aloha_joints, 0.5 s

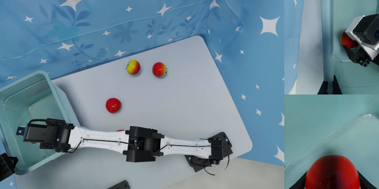R joints 60 158 145 -38 1 0, 339 348 36, 33 54 -78, 86 -52 0, 68. L joints 42 94 84 -71 13 36, 267 422 166, 26 -6 -96, 8 -99 8, 8. Camera 149 4 754, 24 -11 -96, -42 -91 0
[0.741, 1.636, 1.466, -1.242, 0.223, 0.627, 0.08, 1.048, 2.755, 2.531, -0.669, 0.016, 0.004, 0.72]

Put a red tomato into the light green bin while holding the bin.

[0.741, 1.636, 1.466, -1.241, 0.221, 0.628, 0.00, 1.048, 2.771, 2.516, -0.595, 0.016, 0.016, 0.29]
